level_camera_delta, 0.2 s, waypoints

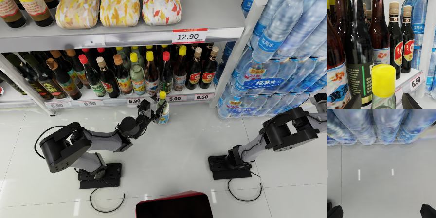R 593 699 311, -4 89 46, 100 2 5, 92. L -18 690 412, 60 -14 79, 80 1 -60, 50. Camera 787, 0 88 47, 100 0 0

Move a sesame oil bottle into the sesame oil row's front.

R500500500 L473427492500498500501
